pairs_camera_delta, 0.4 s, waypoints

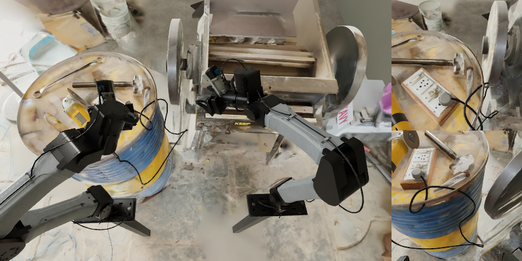R 30 -123 803, -75 -19 63, 55 -71 43, 73. L -237 -75 695, -11 -59 80, 99 -8 9, 72. Camera 880, 2 -48 -88

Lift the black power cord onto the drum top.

R: position x=-4 y=-4 z=-15 rotation rx=+2.1 ry=-1.6 rz=-0.7 grip=+1 | L: position x=+2 y=-6 z=-18 rotation rx=+0.0 ry=+0.1 rz=-0.7 grip=+1
